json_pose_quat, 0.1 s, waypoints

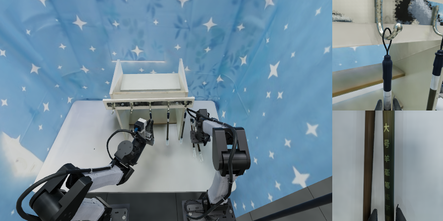R 354 -234 15, 23 0 -97, 1 -100 0, 18. L 332 18 239, 88 -45 14, -45 -89 0, 10. Camera -120 -27 849, 65 -4 -76, -5 -100 1
{"right": {"position": [0.354, -0.234, 0.015], "rotation": [0.000, -0.993, -0.007, -0.115], "gripper": 0.018}, "left": {"position": [0.332, 0.018, 0.239], "rotation": [0.174, 0.636, -0.153, 0.736], "gripper": 0.010}}

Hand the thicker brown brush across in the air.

{"right": {"position": [0.353, -0.234, 0.015], "rotation": [-0.004, -0.994, -0.007, -0.109], "gripper": 0.006}, "left": {"position": [0.331, 0.018, 0.239], "rotation": [0.172, 0.636, -0.152, 0.737], "gripper": 0.016}}
